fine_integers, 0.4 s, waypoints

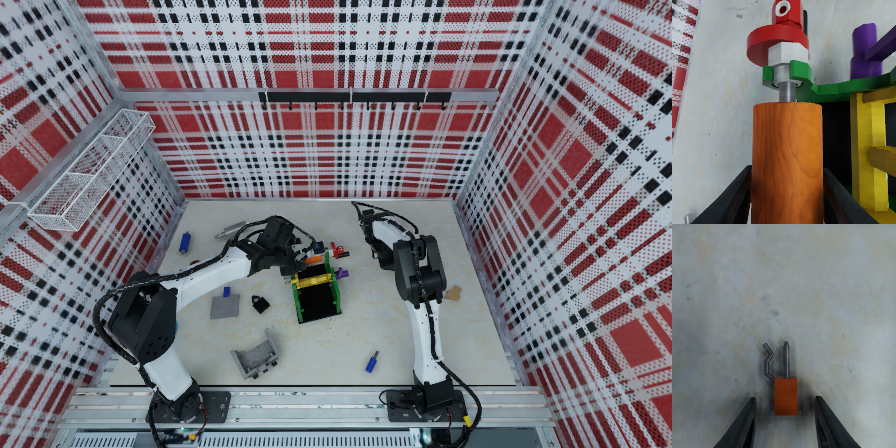R 425 -281 17, 5 -49 -87, -99 -10 0, 42. L 380 28 121, 47 -42 -77, -88 -22 -42, 48. Camera -124 -71 879, 65 0 -76, 0 -100 0
42514,-28125,1706,20399,-18363,5406,4220,38002,2840,12132,22098,-19594,10620,4793

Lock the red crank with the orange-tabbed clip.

42609,-28678,1510,20401,-18344,5373,4276,38003,2839,12135,22096,-19588,10619,257
